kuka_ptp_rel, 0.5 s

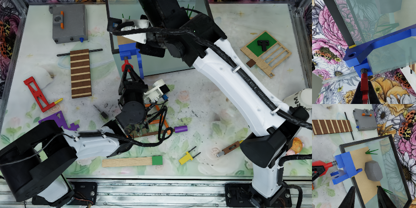R joints 42 117 128 -56 1 -47, 404 54 286, 54 46 -70, 83 -18 52, 35. L joints -53 99 36 65 -64 113, 348 100 187, 98 20 1, -7 36 -93, 8. Camera -1 3 844, 34 2 -94, 1 -100 -2

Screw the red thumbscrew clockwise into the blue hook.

R: GRIP(34.7)
L: PTP_REL {A1 -0.06, A2 0.30, A3 -0.07, A4 0.76, A5 0.21, A6 0.48}
L: GRIP(45.9)
